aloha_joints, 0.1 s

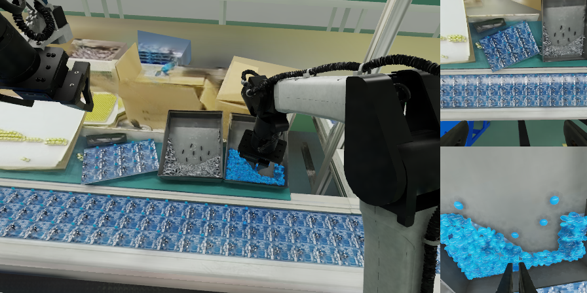R joints 22 118 92 -52 3 37, 413 -76 56, 21 3 -98, -26 -96 -8, 6. L joints 13 77 98 -85 6 12, 271 273 301, 46 0 -89, -1 -100 0, 94. Camera -65 0 527, 75 3 -66, 7 -100 4
[0.225, 1.336, 1.706, -1.475, 0.108, 0.208, 1.00, 0.375, 2.062, 1.598, -0.902, 0.052, 0.646, 0.07]

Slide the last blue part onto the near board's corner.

[0.225, 1.336, 1.706, -1.475, 0.108, 0.208, 1.00, 0.445, 1.869, 1.415, -0.865, 0.078, 0.612, 0.02]
